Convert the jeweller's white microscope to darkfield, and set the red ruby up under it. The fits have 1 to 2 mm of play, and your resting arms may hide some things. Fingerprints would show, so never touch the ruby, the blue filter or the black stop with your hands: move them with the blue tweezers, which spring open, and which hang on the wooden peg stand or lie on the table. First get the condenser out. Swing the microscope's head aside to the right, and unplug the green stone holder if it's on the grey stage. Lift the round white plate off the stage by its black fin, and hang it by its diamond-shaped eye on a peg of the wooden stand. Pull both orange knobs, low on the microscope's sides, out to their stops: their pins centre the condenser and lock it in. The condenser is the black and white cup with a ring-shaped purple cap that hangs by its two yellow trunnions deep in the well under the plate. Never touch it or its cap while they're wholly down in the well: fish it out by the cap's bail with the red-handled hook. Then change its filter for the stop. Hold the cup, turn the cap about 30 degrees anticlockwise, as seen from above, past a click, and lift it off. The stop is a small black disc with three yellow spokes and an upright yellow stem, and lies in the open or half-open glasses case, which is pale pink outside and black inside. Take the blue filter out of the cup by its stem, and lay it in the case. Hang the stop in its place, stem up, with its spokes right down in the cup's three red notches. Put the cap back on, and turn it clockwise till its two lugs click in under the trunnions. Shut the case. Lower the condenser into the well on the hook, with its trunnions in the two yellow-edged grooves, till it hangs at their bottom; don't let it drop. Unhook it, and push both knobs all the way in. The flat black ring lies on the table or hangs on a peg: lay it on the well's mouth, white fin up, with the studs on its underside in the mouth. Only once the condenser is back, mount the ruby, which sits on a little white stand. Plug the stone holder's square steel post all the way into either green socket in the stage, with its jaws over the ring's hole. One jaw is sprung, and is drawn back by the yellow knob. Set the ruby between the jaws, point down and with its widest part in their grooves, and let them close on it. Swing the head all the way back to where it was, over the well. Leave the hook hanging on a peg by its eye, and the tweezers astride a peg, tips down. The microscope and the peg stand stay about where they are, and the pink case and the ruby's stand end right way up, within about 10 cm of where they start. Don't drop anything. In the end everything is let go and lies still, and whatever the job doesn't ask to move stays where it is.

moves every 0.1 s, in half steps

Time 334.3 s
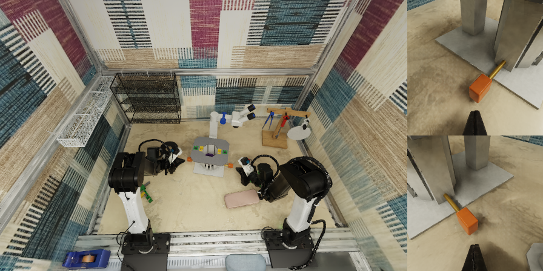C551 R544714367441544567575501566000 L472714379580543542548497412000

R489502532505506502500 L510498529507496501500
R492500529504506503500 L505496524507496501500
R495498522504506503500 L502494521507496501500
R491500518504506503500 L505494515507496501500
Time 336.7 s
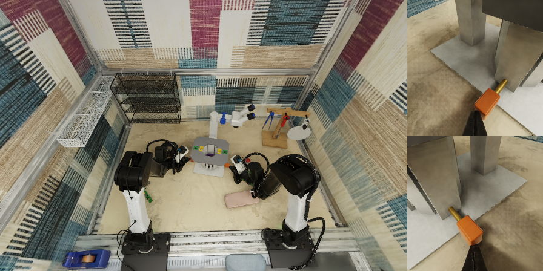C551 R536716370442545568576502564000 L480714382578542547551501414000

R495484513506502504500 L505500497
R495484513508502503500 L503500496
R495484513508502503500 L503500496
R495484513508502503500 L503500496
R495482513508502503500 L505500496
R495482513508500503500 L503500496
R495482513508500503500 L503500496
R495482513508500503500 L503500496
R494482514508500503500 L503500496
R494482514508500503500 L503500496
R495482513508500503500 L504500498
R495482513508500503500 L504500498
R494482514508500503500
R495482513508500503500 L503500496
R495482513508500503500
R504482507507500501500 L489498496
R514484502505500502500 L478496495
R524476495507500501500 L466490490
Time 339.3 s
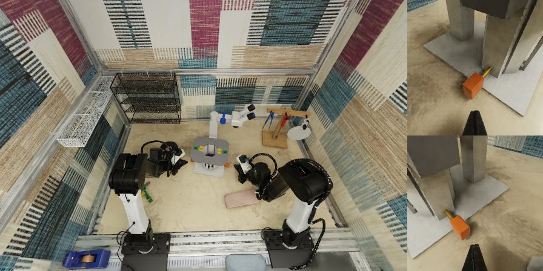C551 R541710368443540572579500562000 L476713376581542541546497411000

R516504463496494497500 L453476509504490505500
R513506467496494497500 L459478511506490504500
R511508472496494497500 L464482513507490505500
R508506476496494497500 L467484514507490505500
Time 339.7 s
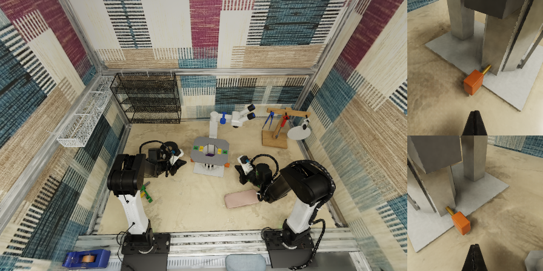C551 R542709367443541572579500562000 L475712375582541540546497411000

R506506477496494497500 L468482516507490505500
R506506477496494497500 L466482517507490505500
R506508477496496497500 L471484514504490505500
R506506479 L481492511502492504500
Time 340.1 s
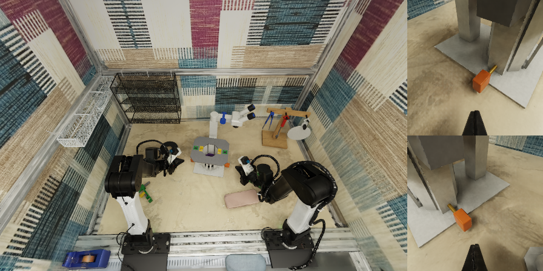C551 R543710365443541571578500563000 L471709377580541544548499412000

R503506488 L492500506
R501504493 L495506504
L495504504
L496502502
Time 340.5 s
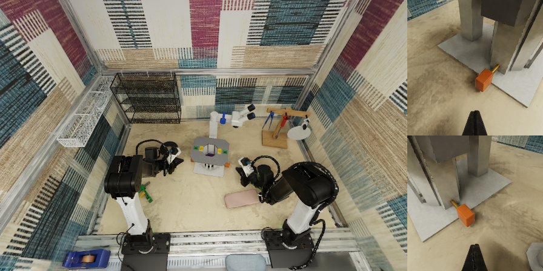C551 R543710364442542570577500564000 L471710377579542545549500413000

hold
hold
hold
hold
L476496496497486504514
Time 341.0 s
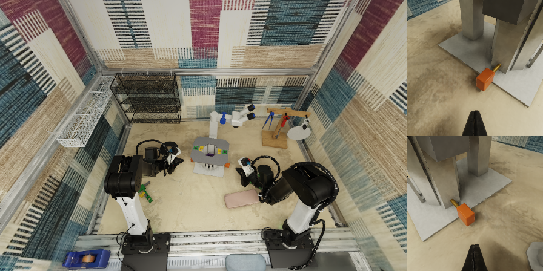C551 R543710364442542570577500564000 L470710377578542545550500413002

L452494492495470504507
L431490491495456507507
L425488497495452509500
L425488506497450508507
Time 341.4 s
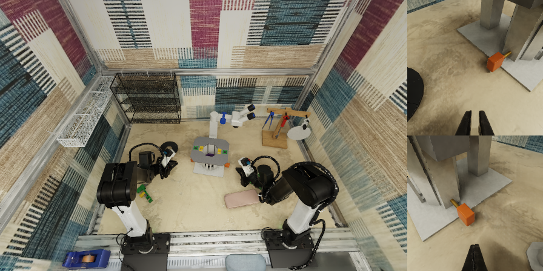C551 R543710364442543570577500564000 L461709373566548558566498425011

L426488512499448507500
L430492516500446504507
L433490522502446504505
L451488524504460503500
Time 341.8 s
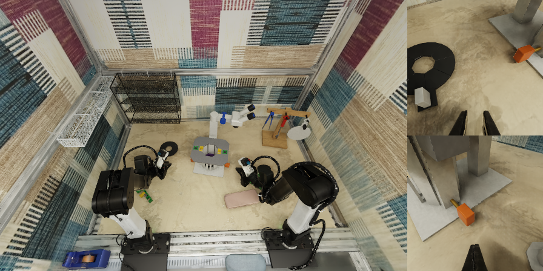C551 R543710364442543570577500564000 L451709373549552570583498444018

L453486527507462501505
L457486526507464501505
L458486523509464500500
L467484523509474500500
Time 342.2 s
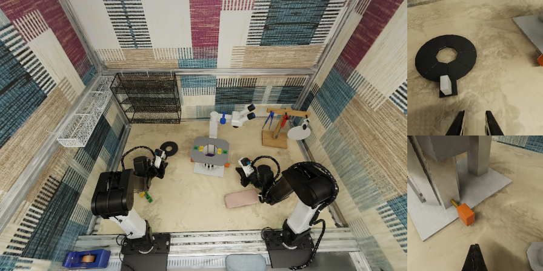C551 R543710364442543570577500564000 L446710374537553576591499458022

L471480523509478500506
L473480522509478500506
L472480520509478500500
L474482519509478500500
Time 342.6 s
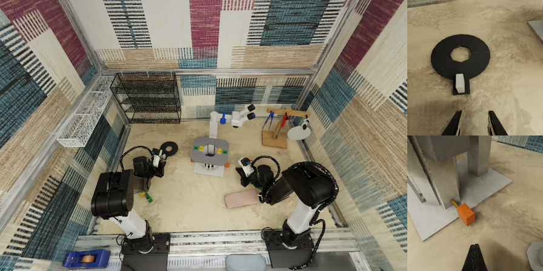C551 R543710364442543570577500564000 L442710376529553580594499467028

L474484519510478502500
L477482518510480502500
L484482517510486502500
L489482514511492499500
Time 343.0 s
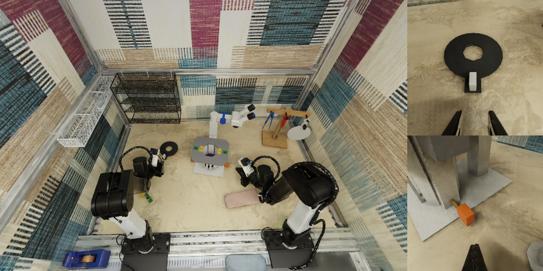C551 R543710364442542570577500564000 L439710376522553582597499474028

L494482514511496499500
L497482512509498500500
L497484512510498502500
L499484512509498500500
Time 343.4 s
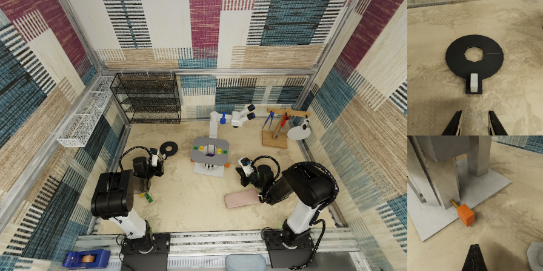C551 R543710364442542570577500564000 L439709377522552583597499475028

L499486512509498500500
L500492509
L500496504
hold
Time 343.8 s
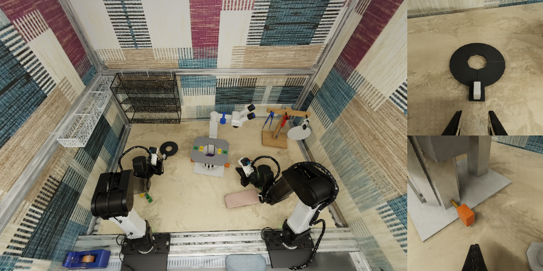C551 R543710364442542570577500564000 L438707378521549585597500476028

L500506500
L501506497
L501508497
L501508497
L501506497
L501506497
L501506497
L501506497
L501506497
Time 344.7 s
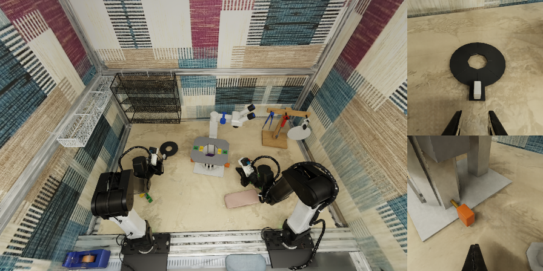C551 R543710364442542570577500564000 L438707378520549585597500476028

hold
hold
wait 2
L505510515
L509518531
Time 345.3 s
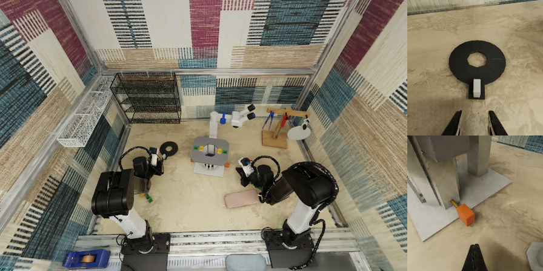C551 R543710364442542570577500564000 L439710378521551584597500476028

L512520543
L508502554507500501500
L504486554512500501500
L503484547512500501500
